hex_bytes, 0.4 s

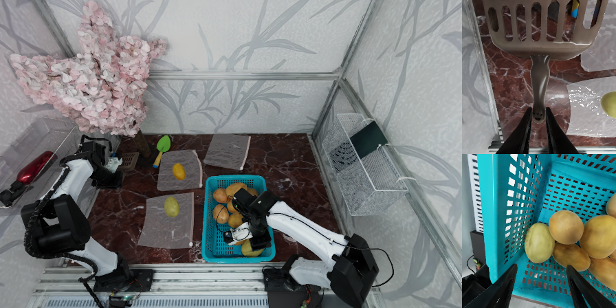R 88 782 239, -4 100 -8, -27 6 96, 72. L -476 770 450, -1 98 21, 100 1 -2, 19. Camera 894, 0 78 63, 100 -1 0

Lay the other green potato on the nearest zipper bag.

7CB7FBAB67B08179983C8800800800800800800D9D
